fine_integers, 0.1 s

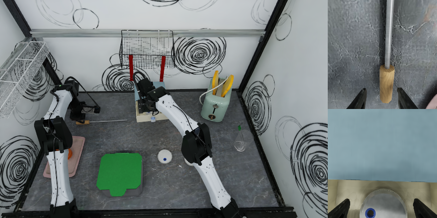R 497 -7 142, 52 7 -85, 13 -99 0, 89. L 507 381 45, 9 1 -100, -99 -8 -9, 44. Camera -132 -48 895, 63 -2 -77, -2 -100 1
49739,-742,14241,-29850,-1944,-8376,8894,50738,38073,4479,-22544,20838,-972,4408

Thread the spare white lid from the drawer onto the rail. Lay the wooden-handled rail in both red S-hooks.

49299,-1041,13283,-30140,-1698,-7716,8960,50013,37799,2302,-22870,21185,-202,4510
